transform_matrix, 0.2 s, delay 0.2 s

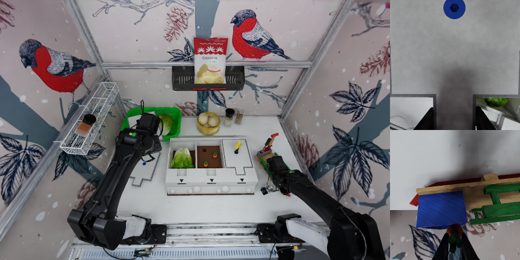R 209 -385 86, 28 -59 -76, 94 32 10, 15. L 300 279 268, 47 17 -87, 35 -94 0, 46. Camera -113 78 878, 65 -1 -76, -1 -100 0
right matrix: -0.183 0.943 0.277 0.209 0.742 0.318 -0.591 -0.385 -0.645 0.097 -0.758 0.086; gripper: 0.015
left matrix: 0.812 0.348 0.468 0.300 0.303 -0.937 0.172 0.279 0.499 0.003 -0.867 0.268; gripper: 0.046

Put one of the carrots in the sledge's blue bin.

right matrix: -0.191 0.944 0.268 0.205 0.729 0.320 -0.605 -0.388 -0.657 0.080 -0.749 0.086; gripper: 0.000
left matrix: 0.812 0.348 0.468 0.300 0.303 -0.937 0.171 0.279 0.499 0.003 -0.867 0.268; gripper: 0.000
